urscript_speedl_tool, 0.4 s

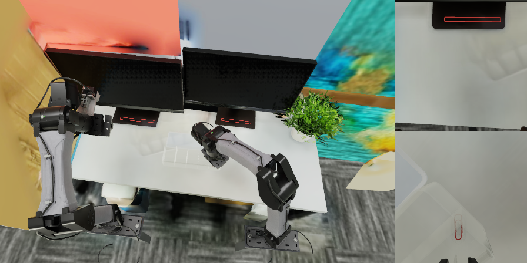R 102 895 382, 16 98 13, 64 0 -77, 17. L -329 661 409, 2 88 48, 100 2 -8, 91. Camera 966, 2 86 51, 100 -2 0

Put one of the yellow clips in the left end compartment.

speedl(in_tool([0.040, 0.023, -0.068, 0.12, -0.02, -0.15]), a=5) # right
rq_move(209) # right
speedl(in_tool([0.000, 0.000, 0.000, 0.00, 0.00, 0.00]), a=5) # left
rq_move(1) # left
